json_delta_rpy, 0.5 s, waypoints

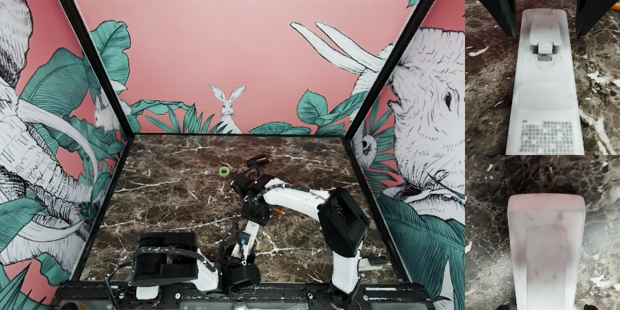R 248 -43 55, 4 -1 -100, -39 -92 0, 43. L 161 -8 15, 80 -34 -50, -38 -92 2, 48. Camera -128 47 889, 64 0 -77, 1 -100 1

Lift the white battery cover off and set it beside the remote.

{"right": {"position": {"x": 4.1, "y": -1.0, "z": -11.0}, "rotation": {"roll": -0.2, "pitch": 0.0, "yaw": 0.0}, "grip": 0.46}, "left": {"position": {"x": -0.1, "y": -0.1, "z": 0.0}, "rotation": {"roll": 0.1, "pitch": 0.0, "yaw": -0.1}, "grip": 0.36}}
